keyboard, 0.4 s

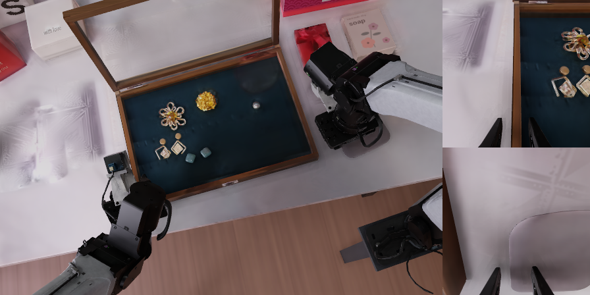R 160 841 276, 1 100 -1, 92 0 40, 35. L -240 831 189, -20 66 72, 96 0 27, 31. Camera 855, -8 95 29, 100 9 0

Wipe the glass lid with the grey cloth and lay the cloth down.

R> d2 r1 s1 x5 L> r2 w2 i1 x1
